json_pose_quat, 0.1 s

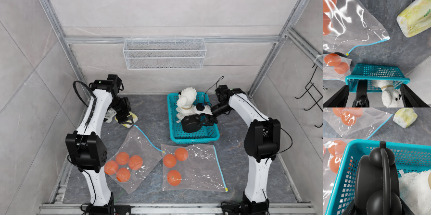R 404 -126 157, -7 73 -68, 99 13 4, 52. L 392 223 215, 13 -33 -93, 96 26 4, 80. Camera -116 66 889, 64 0 -77, 0 -100 0
{"right": {"position": [0.404, -0.126, 0.157], "rotation": [0.291, -0.599, -0.692, -0.279], "gripper": 0.052}, "left": {"position": [0.392, 0.223, 0.215], "rotation": [0.155, 0.601, 0.779, -0.093], "gripper": 0.080}}

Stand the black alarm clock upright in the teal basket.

{"right": {"position": [0.401, -0.128, 0.131], "rotation": [0.310, -0.587, -0.692, -0.282], "gripper": 0.011}, "left": {"position": [0.391, 0.224, 0.213], "rotation": [0.152, 0.601, 0.779, -0.093]}}
